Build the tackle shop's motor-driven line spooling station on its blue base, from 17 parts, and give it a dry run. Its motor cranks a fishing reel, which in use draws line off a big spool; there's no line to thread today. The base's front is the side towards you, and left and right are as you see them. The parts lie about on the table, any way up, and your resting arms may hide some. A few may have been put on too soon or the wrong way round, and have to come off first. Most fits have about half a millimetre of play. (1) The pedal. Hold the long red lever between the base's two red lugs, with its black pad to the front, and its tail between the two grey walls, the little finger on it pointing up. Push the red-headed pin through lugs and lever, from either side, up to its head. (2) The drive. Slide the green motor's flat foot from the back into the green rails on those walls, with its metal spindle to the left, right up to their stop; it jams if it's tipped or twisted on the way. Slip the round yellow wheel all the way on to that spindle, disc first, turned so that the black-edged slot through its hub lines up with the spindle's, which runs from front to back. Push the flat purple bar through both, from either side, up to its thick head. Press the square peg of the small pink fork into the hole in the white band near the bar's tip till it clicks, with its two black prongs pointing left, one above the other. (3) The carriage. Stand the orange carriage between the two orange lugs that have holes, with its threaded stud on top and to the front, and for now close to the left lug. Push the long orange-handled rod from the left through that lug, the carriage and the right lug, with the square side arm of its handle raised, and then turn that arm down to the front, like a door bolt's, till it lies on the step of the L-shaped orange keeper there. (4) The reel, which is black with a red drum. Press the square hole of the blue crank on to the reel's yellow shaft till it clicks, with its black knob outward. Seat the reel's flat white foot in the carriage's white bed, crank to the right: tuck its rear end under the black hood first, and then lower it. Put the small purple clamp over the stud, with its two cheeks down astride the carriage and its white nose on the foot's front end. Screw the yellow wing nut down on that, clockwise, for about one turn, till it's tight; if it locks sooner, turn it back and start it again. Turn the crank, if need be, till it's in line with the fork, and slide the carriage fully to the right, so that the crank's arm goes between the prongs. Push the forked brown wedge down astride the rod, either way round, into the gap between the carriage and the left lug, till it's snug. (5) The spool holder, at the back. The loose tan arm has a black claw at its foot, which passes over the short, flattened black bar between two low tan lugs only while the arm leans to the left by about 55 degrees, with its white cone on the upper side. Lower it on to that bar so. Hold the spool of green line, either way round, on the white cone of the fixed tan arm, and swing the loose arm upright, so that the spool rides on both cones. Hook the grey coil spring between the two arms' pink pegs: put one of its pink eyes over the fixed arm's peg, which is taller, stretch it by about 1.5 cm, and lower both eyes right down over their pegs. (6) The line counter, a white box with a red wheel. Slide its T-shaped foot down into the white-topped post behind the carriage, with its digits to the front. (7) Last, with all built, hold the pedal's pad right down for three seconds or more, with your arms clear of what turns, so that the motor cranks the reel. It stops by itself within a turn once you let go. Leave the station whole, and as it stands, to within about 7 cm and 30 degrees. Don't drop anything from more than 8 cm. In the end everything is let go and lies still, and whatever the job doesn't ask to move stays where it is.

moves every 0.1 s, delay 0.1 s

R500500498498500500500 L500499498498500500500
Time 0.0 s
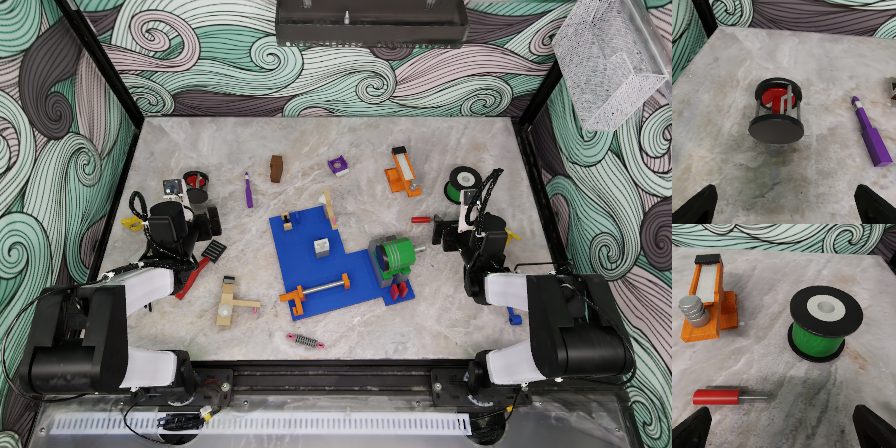C562 R571708370498547588600496504094 L415704371487551585599500515094

R500499496495500500500 L500497496495500500500
R500491494494500500500 L500488494494500500500
R500480496495500500500 L500475496496500500500
R500465499497500500500 L502461498497501499500
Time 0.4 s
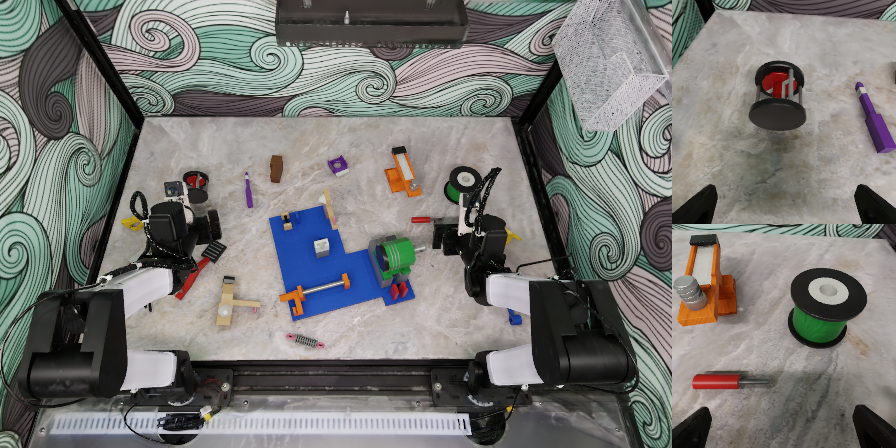C562 R571708367498553585600496505094 L415703369487556582599501515094

R501459500496500500500 L503457497495502499500
R500464498492499502500 L507464493490504497500
R499472496488498503500 L510473490487506495500
R499481492484498504500 L514482484483507493500
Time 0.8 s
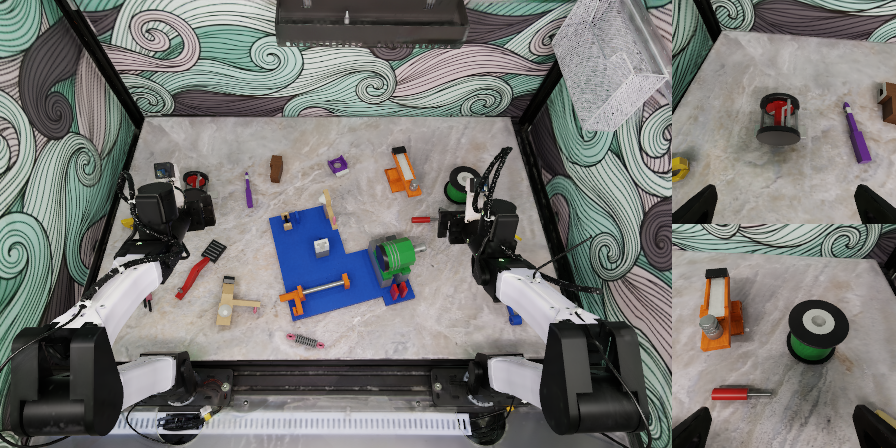C562 R571695369497555584600497505094 L416689370489559580599500513094

R499485488482498505500 L516487479481508492500
R498483484481499506500 L517484475481508492500
R498480482482499507500 L517481472481508491500
R498478477482499508500 L517479467481508491500
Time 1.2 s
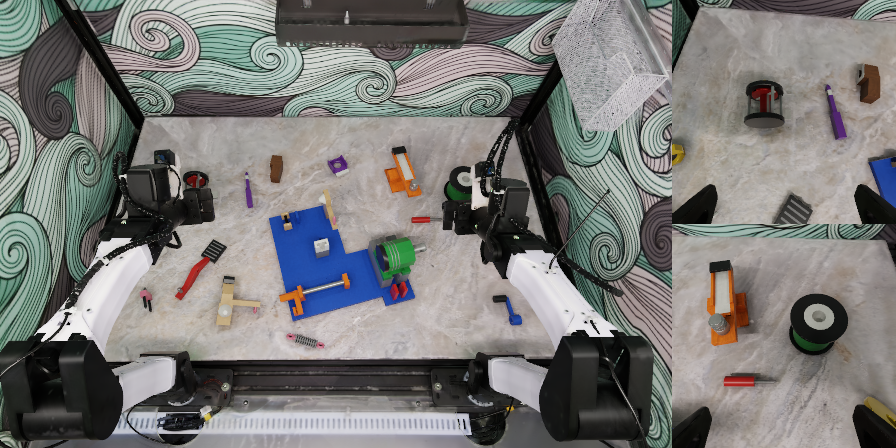C562 R571689367494568573600501507094 L420684366498572569600496507094

R498477473481500508500 L517478463481507490500
R497476467481500509500 L516477458481506490500
R495474464481500509500 L516475456481506490500
R495473460481500509500 L515474456483505490500
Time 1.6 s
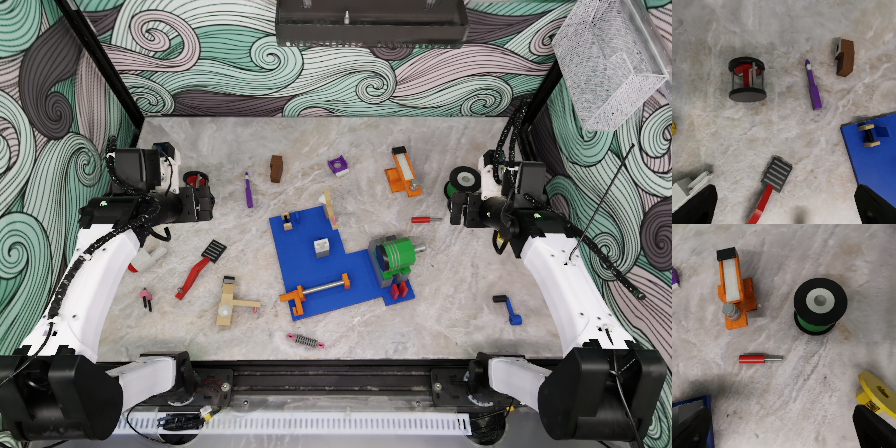C562 R571681361490578562600508505094 L425676358508582556599489502094

R495472457481500509500 L514474457485505490500
R495471458483501509500 L511476465489504492500
R494472458484501509500 L509475472493503494500
R494479466488501507500 L506481481496502495500
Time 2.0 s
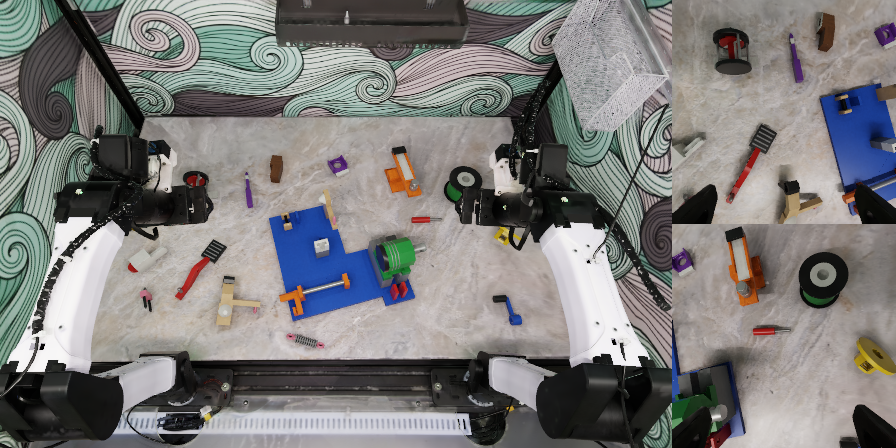C562 R571673354486584552599514503094 L427669350515586548599483501094

R495485475492501506500 L504488486498502496500
R496489482495501505500 L503494489499501497500
R497487487498501504500 L503495492
R498483491500500503500 L503494493
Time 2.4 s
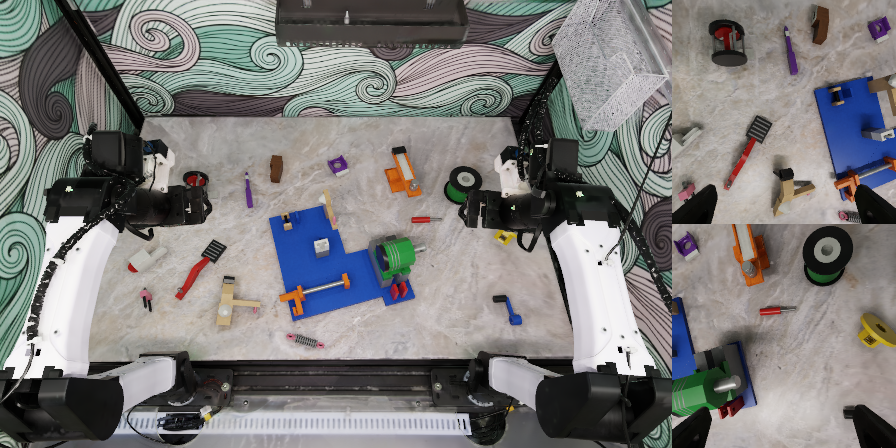C562 R571669348484588545598518500094 L428667348516587546598481501094

R498482493501500503500 L503495494
R498485494501500503500 L502496495
R497489494 L501497497
R497492494 L500497499
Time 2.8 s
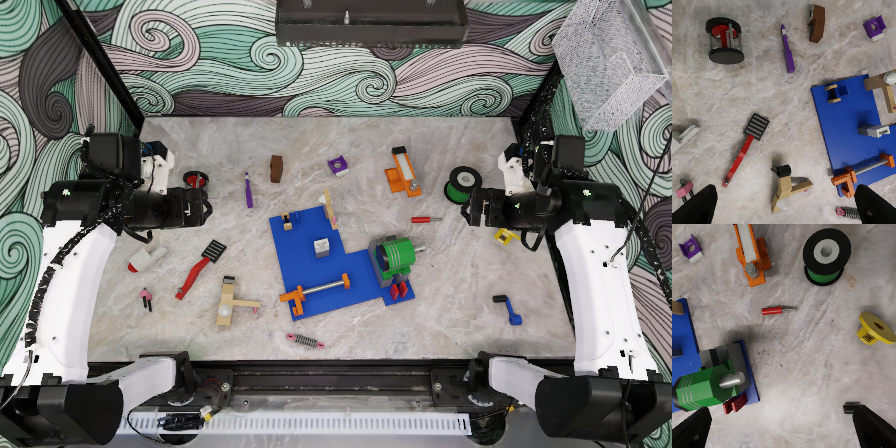C562 R571667347483588545598519500094 L428666346518587546598480500094

R497492495 L500498501
R498491496 L500498501
R498491496 L500498502
R498492496
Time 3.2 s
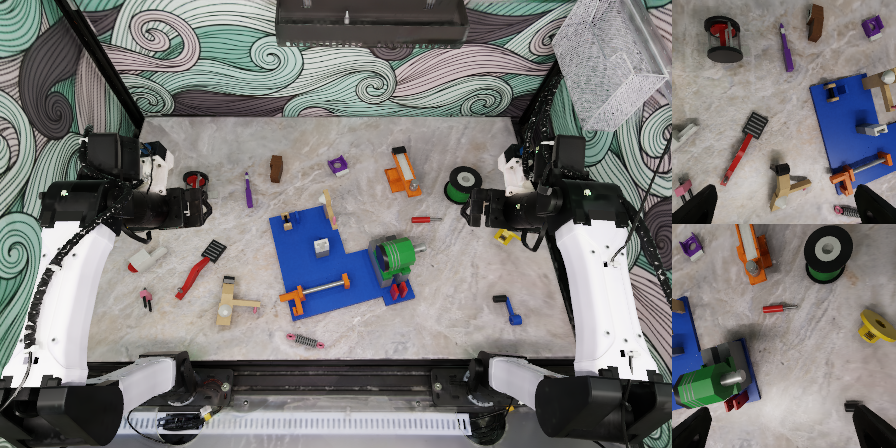C562 R571666347483588545598519500094 L429665346519587546598479500094

R498495497
R499497498
hold
hold
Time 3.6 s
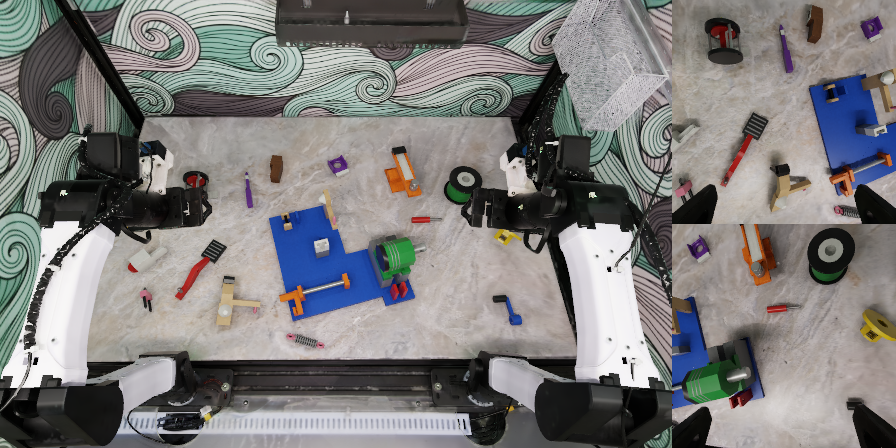C562 R570665346481587545598521501094 L429665346519587546598479500094

hold
hold
R497503501498503502500
R493505501496506505500
R490507501494508507500
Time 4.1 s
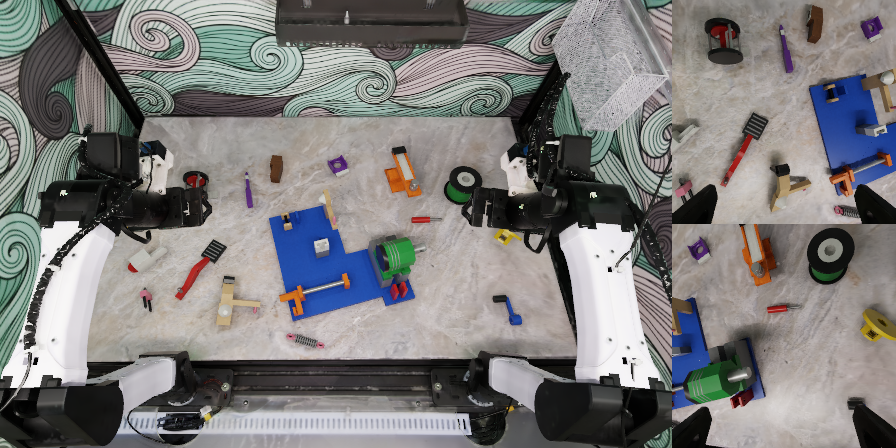C562 R570664346481587546597522498094 L429665346519587546598479500094

R488509501493509509500
R482515501489512511495
R478519501486514513495
R475523500483516514494
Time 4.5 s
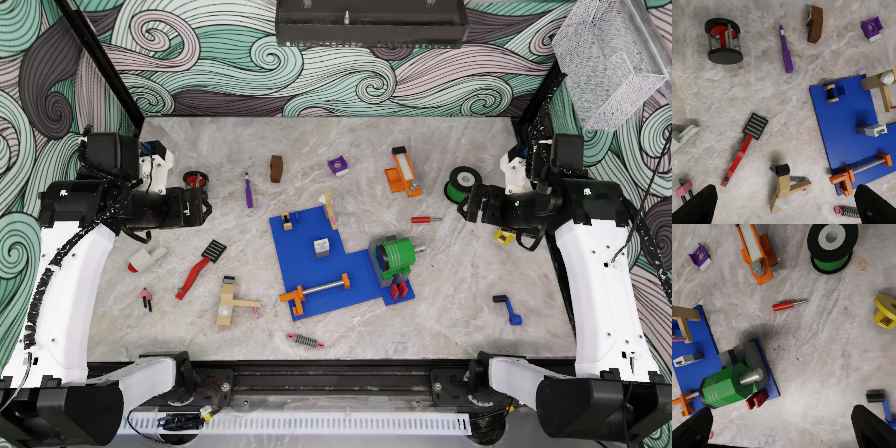C562 R567666346478588542595529488091 L429665346519587546598479500094

R475525499482517514500
R475525497481518513500
R475526494480519512500
R475527492479519511500
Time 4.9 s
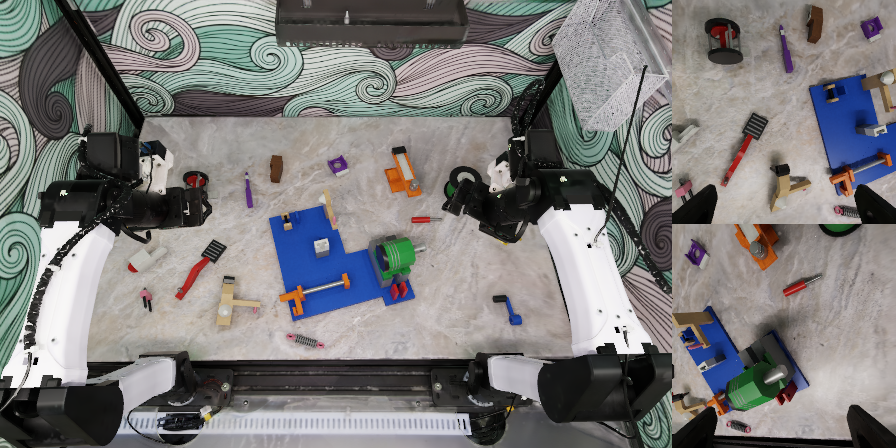C562 R560671347472590533587538468086 L429665346519587546598479500094

R476528490478519510500
R477529488477518509500
R477529487476518509500
R479527486475518508500
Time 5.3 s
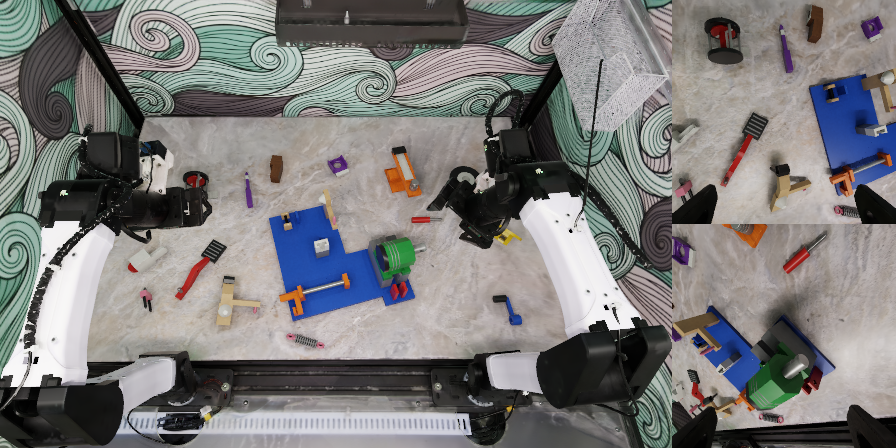C562 R552676346467592522574539445086 L429665346519587546598479500094

R480525485475518508500
R482521485475518507500
R484518486475518507500
R485514487475518507500
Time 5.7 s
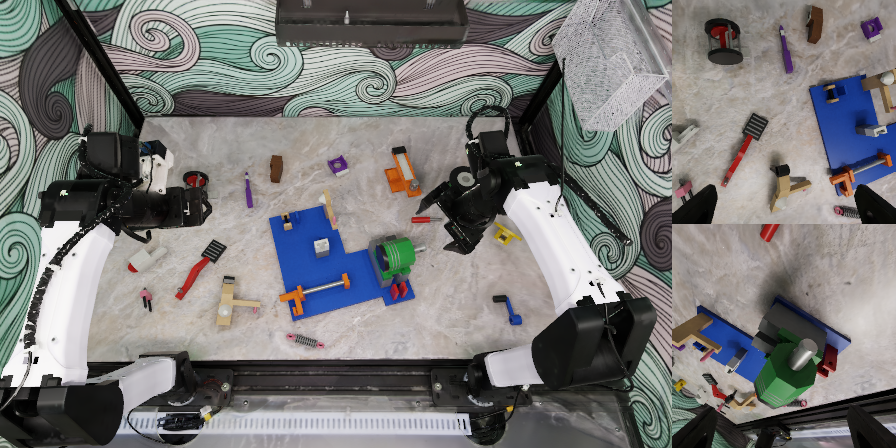C562 R547681345463592510561533428086 L429665346519587546598479500094

R485511489476517506500
R485508490477517506500
R486507490478516505500
R489506490482512503500
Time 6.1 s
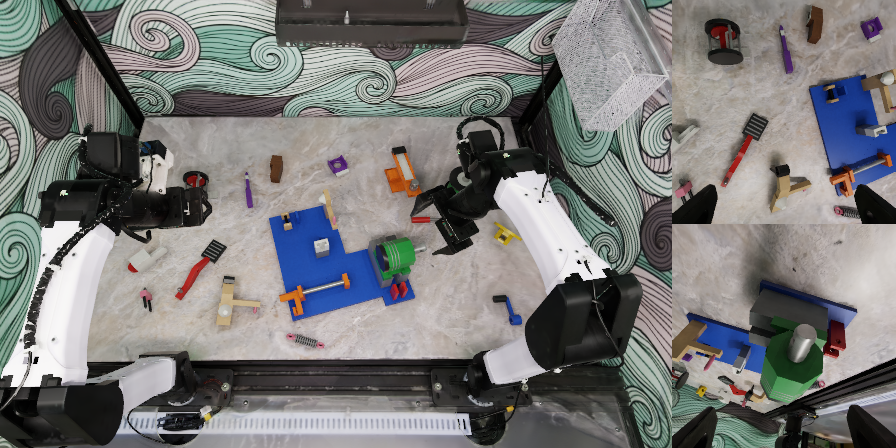C562 R543683344457590500545521413086 L429665346519587546598479500094

R490506490482511503500
R490507490482510503500
R491508491483509502500
R492509492484507501500
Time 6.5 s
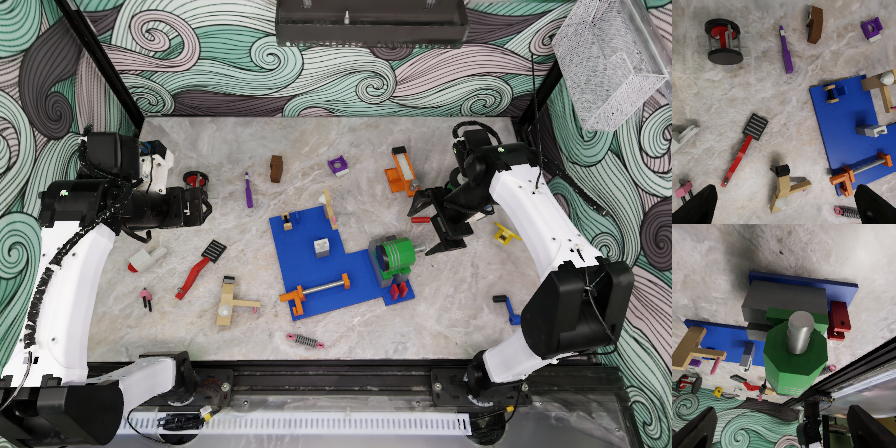C562 R541684344453588494533511406086 L429665346519587546598479500094

R494507492488504500500
R495506491491502500500
R496505490493500500500
R497505490493499499500
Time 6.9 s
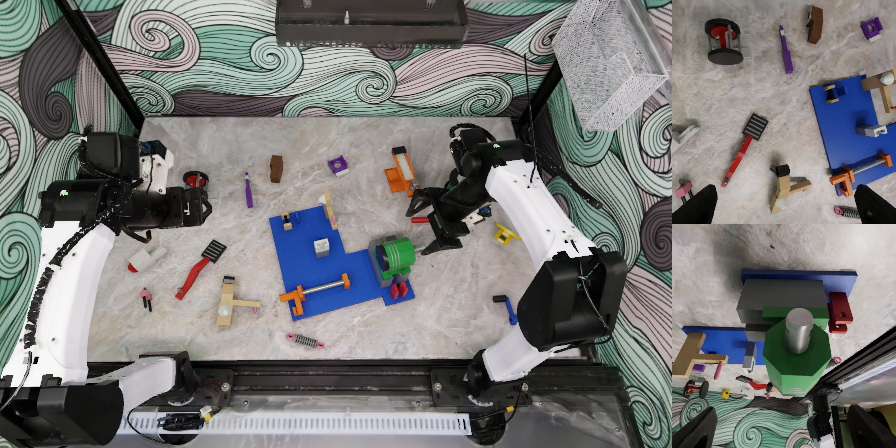C562 R540684345452587491528505404086 L429665346519587546598479500094

R497506490494499499500
R498506490494499499500
R498505492495499499500
R500505493495499499500
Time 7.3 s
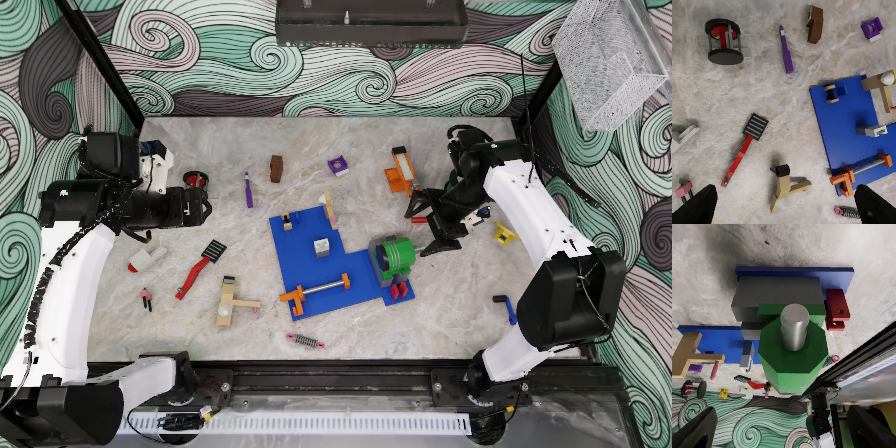C562 R539685343452587488528503404086 L429665346518587546598479500094

R500504495497500500500
R500502497
R500501498
R500501498
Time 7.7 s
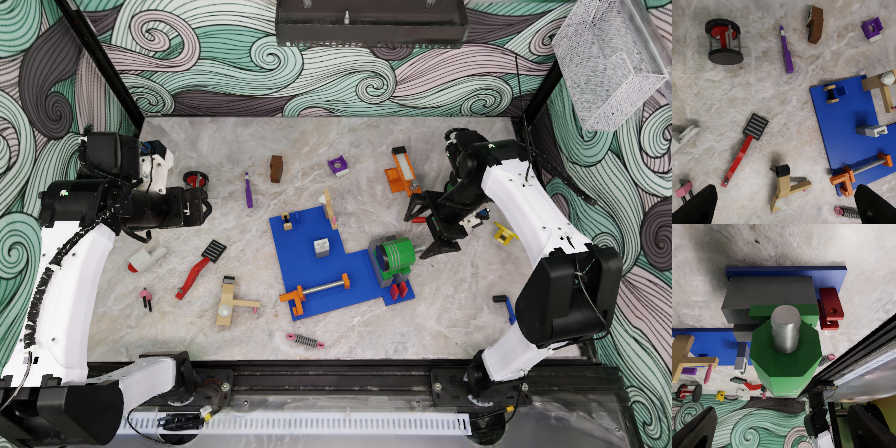C562 R539685342452587486528500404086 L428665346518587546598479500094

R501501499
hold
hold
hold
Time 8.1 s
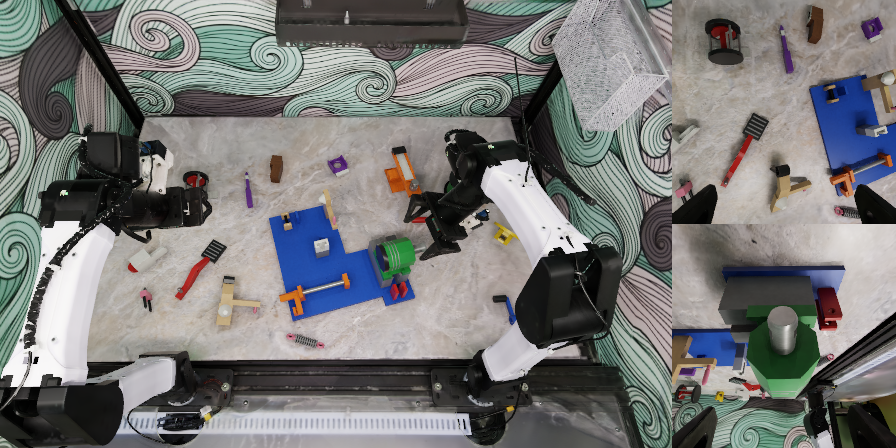C562 R539686342452586485528499404086 L428665346518587546598479500094

hold
R497505503502500500500
R493510505504501500500
R489517504504501500500
R485519504504501501500
R485518504504501501500
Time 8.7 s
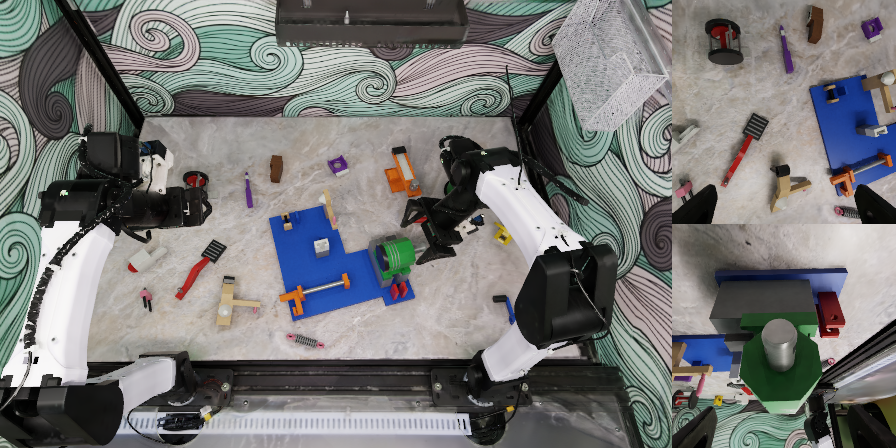C562 R537691341452587484528498404086 L428665346518587546598479500094

R486515504504501501500
R490508505504501501500
R491507505504501501500
R492506504504500501500
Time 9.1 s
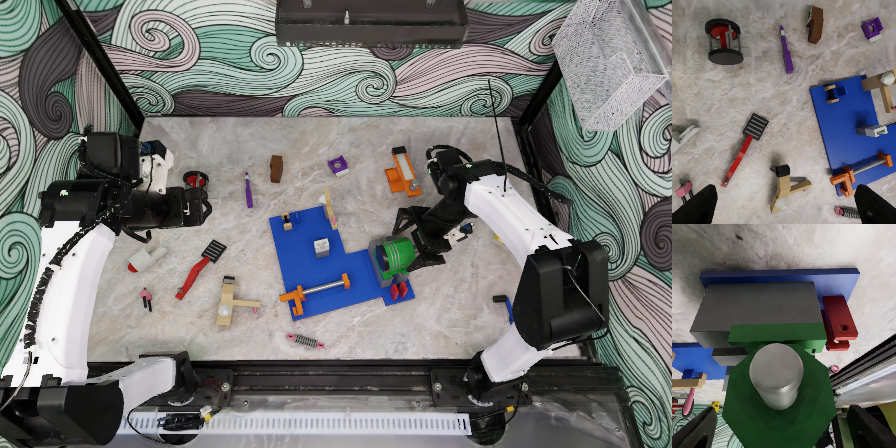C562 R534696340452587485528498404086 L428665346518587546598479500094

R493506503503500501500
R494505502
R494504503
R494504501
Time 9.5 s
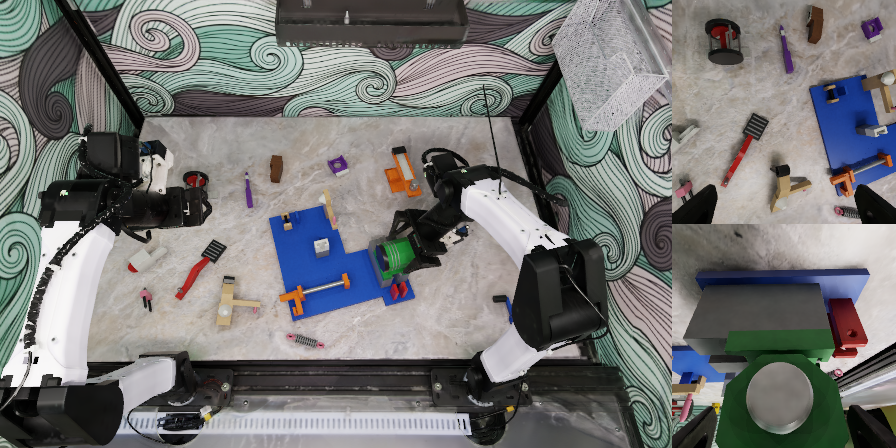C562 R533699340452586485528499404086 L428665346518587546598479500094

R494503502502500500500
R495503502
R496502502
R497502501501499500500
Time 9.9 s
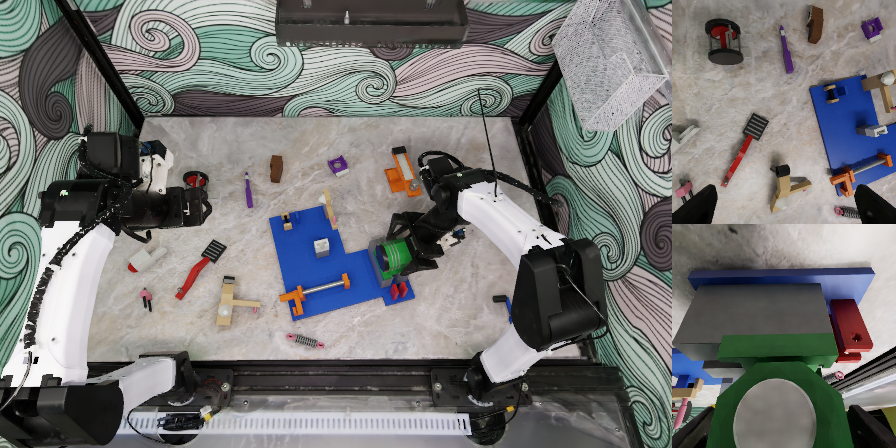C562 R531701339452586485528499404086 L428665346518587546598479500094

R497501501
R498500502
R498500502
R498500503
R498500503
R498500503
R499499503
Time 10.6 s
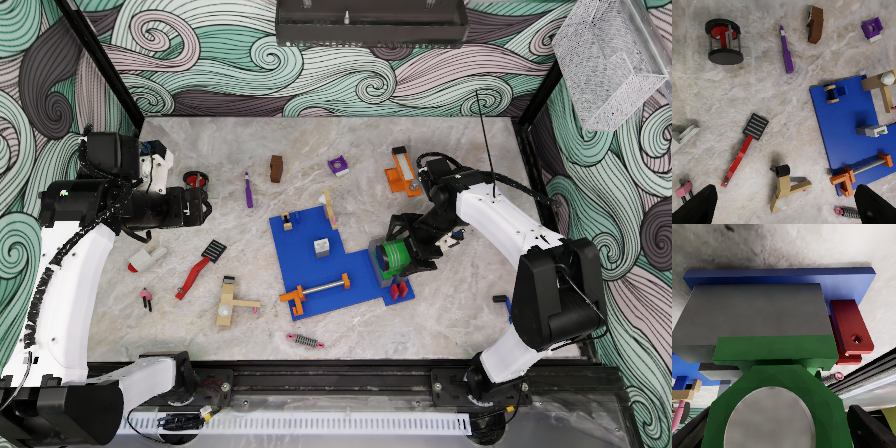C562 R531701339452586485528499404086 L428665346518587546598479500094

R499499502
R500499502
R500500502
R500499502
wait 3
R500500502501500500460
R500500501500500500460
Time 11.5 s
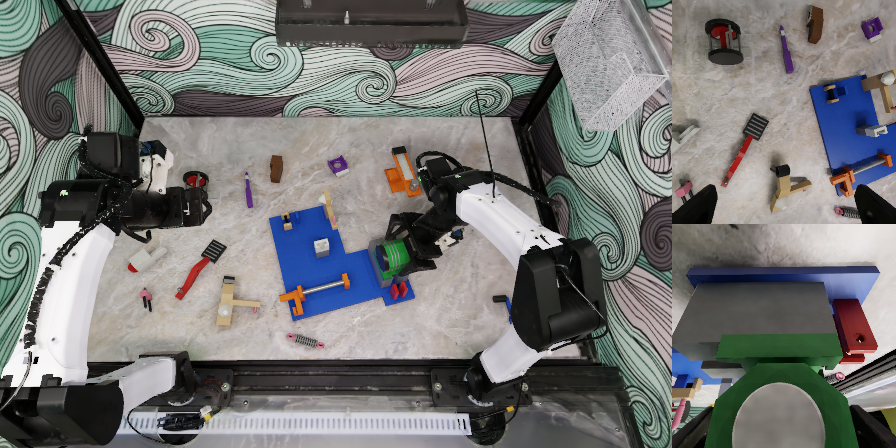C562 R531701339452587486528500404076 L428665346518587546598479500094

R500500501500500500460
R500500501500500500460
R500500501500500500460
R500500501500500500460
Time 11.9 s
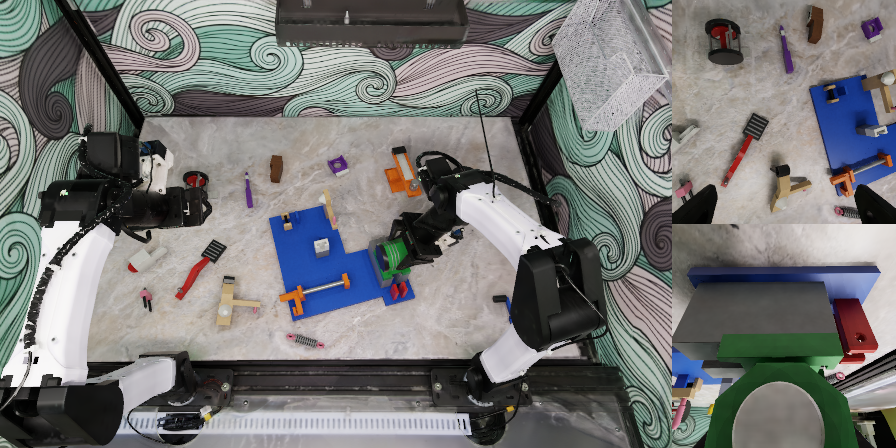C562 R531701339452586485528500404058 L428665346518587546598479500094

R500500503502500500490
R500499506503500501490
R499499509504501502490
R499498512505501503490
R498498514506500503490
R497497517507500503490
R496497518508500503490
R496496521508500503490
R495496523509500504490
R495496522509500504490
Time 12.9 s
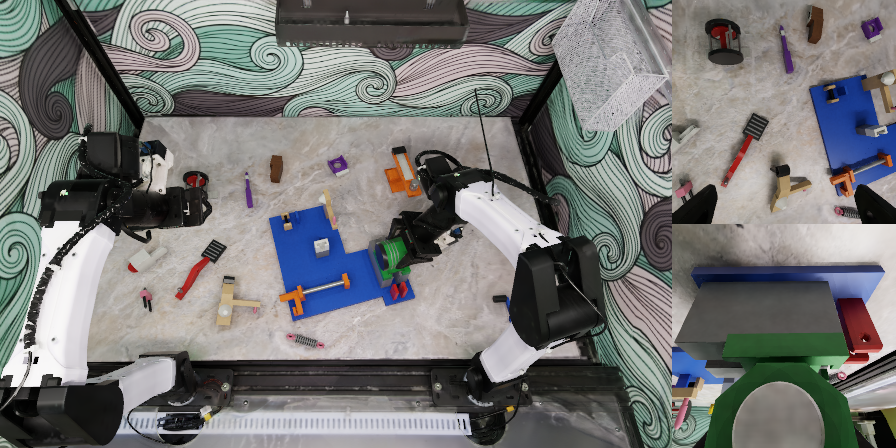C562 R530701341452586486528500404058 L428665346518587546598479500094

R496496521508500503490
R496496520507500503490
R495496523507500503490
R495496522507500503490
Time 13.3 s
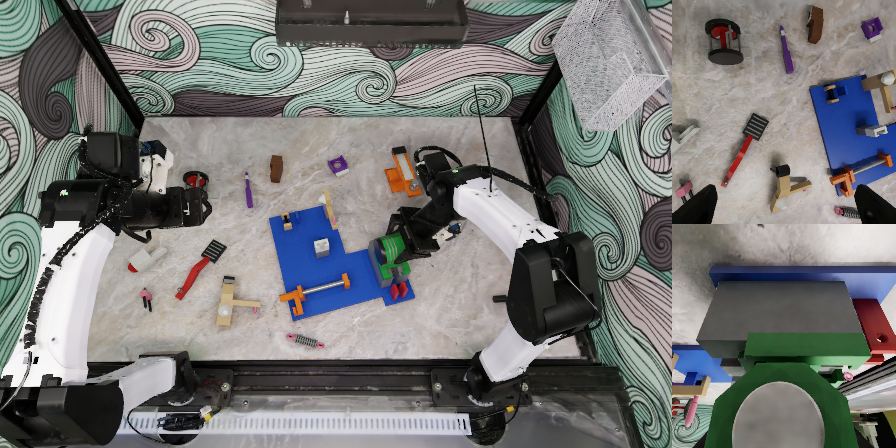C562 R529701344451586487528502404058 L428665346518587546598479500094

R496496519506500503490
R497497518506500502490
R497497517505500502490
R497497516505500502490
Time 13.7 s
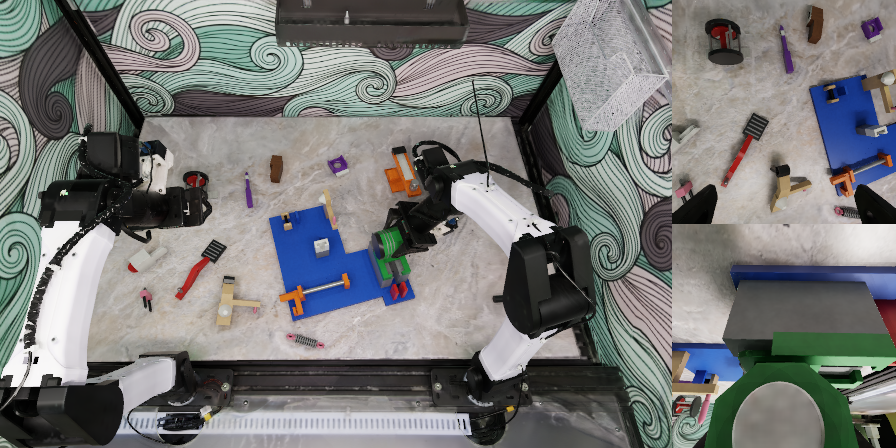C562 R529701347451586489528504404058 L428665346518587546598479500094

R497497516504500502490
R497497515504500502490
R498497514504500502490
R498497515504500502490
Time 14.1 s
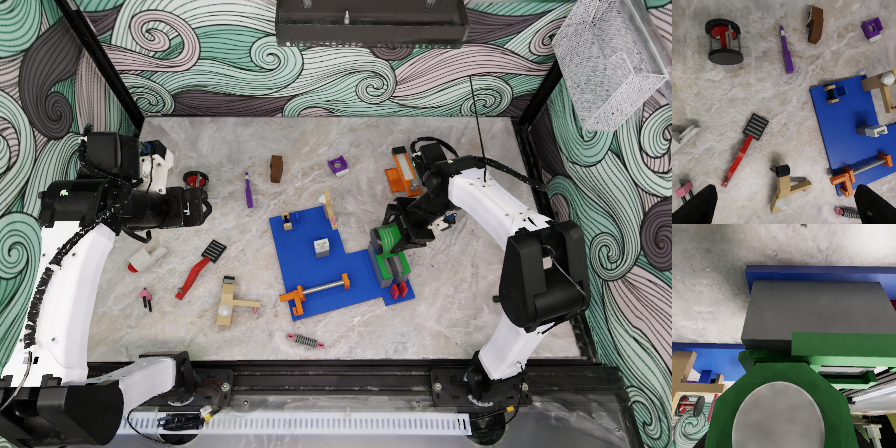C562 R528701349451586489528503404058 L428665346518587546598479500094

R497497517505500502490
R497496517505500502490
R497496518505500502490
R496497518505500502490
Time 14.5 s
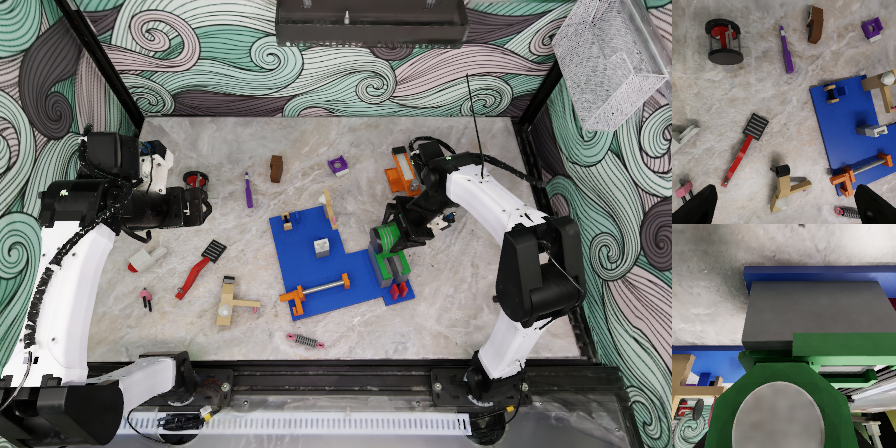C562 R528701350451586486528501404058 L428665346518587546598479500094

R497497517504500502490
R498498513502500501490
R498498510
R498498508500500500490
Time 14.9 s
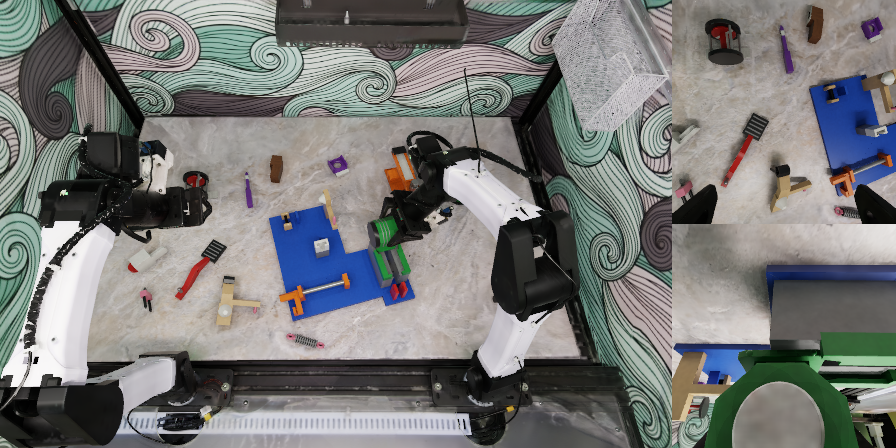C562 R527701354451586488528502404058 L428665346518587546598479500094

R499498506499500500490
R499498505
R500498503499500500490
R500498502
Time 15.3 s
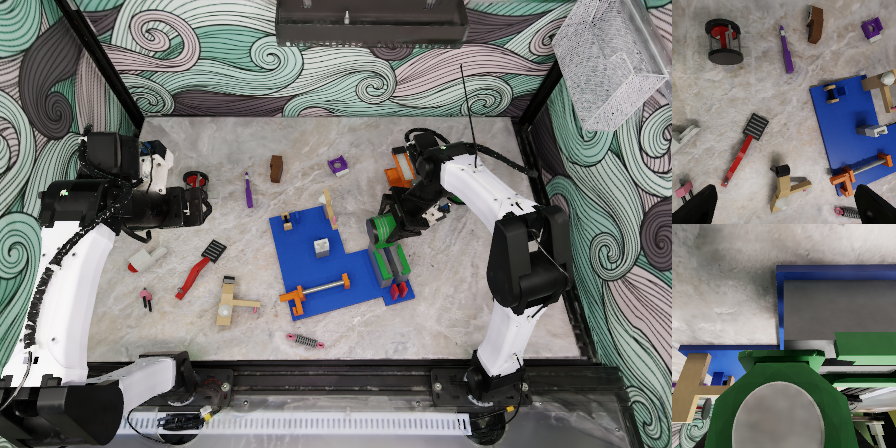C562 R526701355451586486528501404058 L428665346518587546598479500094

R500498502
R500498502
R500498501
R500498501
